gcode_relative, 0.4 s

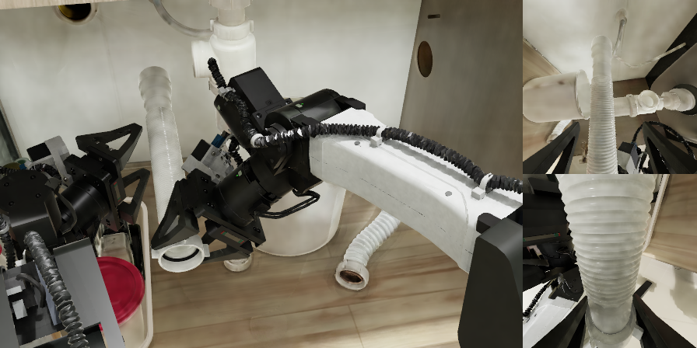R 294 106 271, 1 74 -68, 10 -68 -73, 54. L 443 149 301, 75 -66 10, -13 -1 99, 81. Camera -162 88 772, 74 -13 -65, -17 -98 0

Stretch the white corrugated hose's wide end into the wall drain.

T1 G91 G1 X0.0 Y0.0 Z-0.1 A0.1 B0.1 C0.0 S14.0
T2 G91 G1 X2.2 Y-1.8 Z0.1 A0.0 B0.0 C0.0 S82.0
